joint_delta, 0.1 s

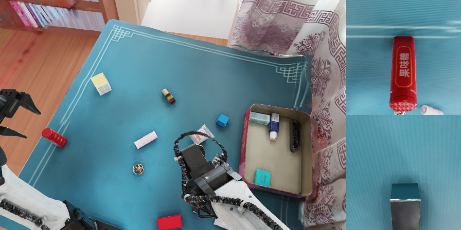R joints 47 94 50 -46 0 57, 173 -39 21, -1 1 -100, -16 -99 0, 15. L joints 55 113 97 -92 13 -34, 203 456 132, 1 -37 -93, 100 2 1, 67. Camera 94 18 699, 40 13 -91, 30 -95 0

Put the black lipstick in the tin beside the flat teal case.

R494447575381499488493 L500500500500500500501
